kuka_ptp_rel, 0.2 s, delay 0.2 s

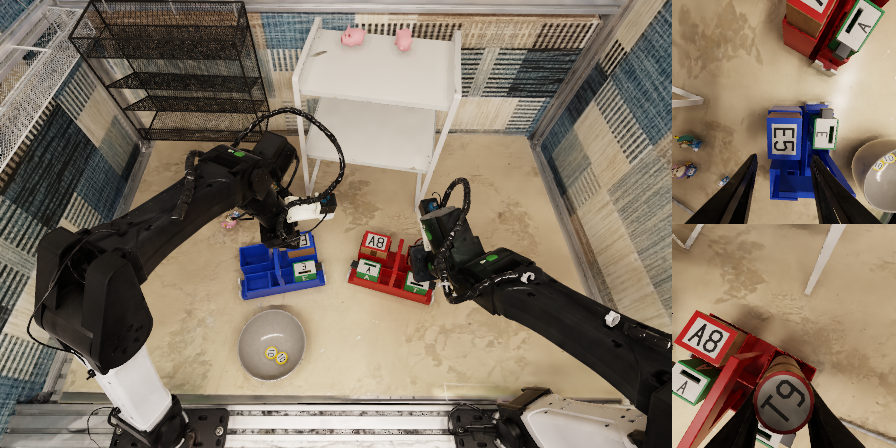R joints 28 79 44 -21 10 13, 314 -177 97, 56 8 -82, 18 -98 2, 43. L joints -27 109 91 -60 11 52, 349 97 124, 8 -26 -96, -98 -19 -3, 52. Camera -2 0 744, 52 1 -86, 0 -100 -1

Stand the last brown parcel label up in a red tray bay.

R: PTP_REL {A1 -0.03, A2 0.55, A3 -0.57, A4 1.08, A5 0.11, A6 0.05}
R: GRIP(32.2)
L: GRIP(51.3)
